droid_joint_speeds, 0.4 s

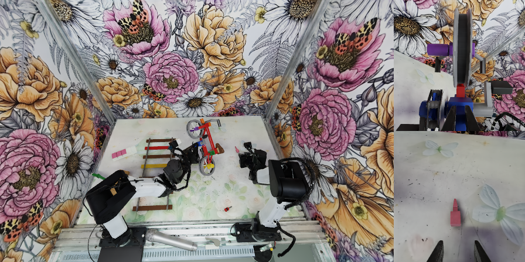R joints -8 102 28 42 -16 -10, 402 -312 43, 84 17 -51, 20 -98 1, 33. L joints -51 101 43 62 -21 -44, 350 -30 227, 87 -49 6, -39 -59 71, 10. Camera -98 -26 885, 63 -1 -77, -3 -100 0

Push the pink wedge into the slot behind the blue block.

[0.01, 0.04, 0.03, 0.02, 0.01, 0.00, 0.66, 0.01, -0.01, 0.02, -0.04, 0.00, -0.01, 1.00]
